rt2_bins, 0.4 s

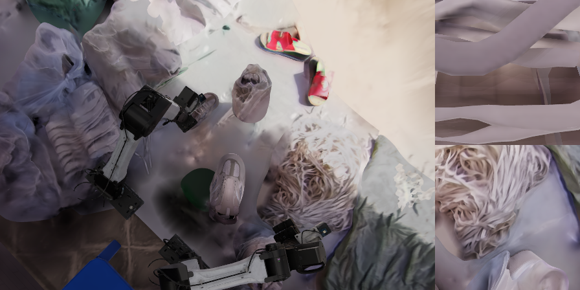R 303 -354 431, 46 -12 -88, -25 -97 0, 94. L 370 227 76, 17 2 -98, -13 -99 -4, 72. Camera 178 -137 1647, 13 12 -98, 70 -72 0

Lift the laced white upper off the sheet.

0 128 128 128 128 128 128 0 114 114 119 124 130 153 169
